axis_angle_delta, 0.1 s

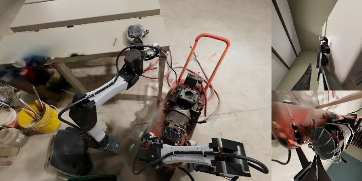R 73 -63 536, 59 -20 -79, 76 -22 62, 0. L 487 162 839, 98 17 9, 10 -3 -99, 24. Camera -86 8 1343, 47 18 -87, 20 -98 -9

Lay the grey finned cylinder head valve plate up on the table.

right position: 0.7 -0.3 0.2; rotation: -0.24 -0.97 -0.03 1.0
left position: -1.0 -0.5 -1.2; rotation: 0.37 0.90 -0.21 1.9; gripper: 2.4
